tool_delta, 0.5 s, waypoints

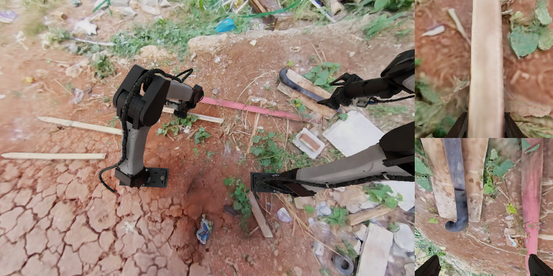R 533 462 312, -7 89 45, -44 38 -81, 85. L -186 652 314, -57 81 14, 23 -1 97, 34. Camera 683, 0 97 23, 100 0 0

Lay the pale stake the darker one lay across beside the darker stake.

R500500500500500500501 L500486500504499503529
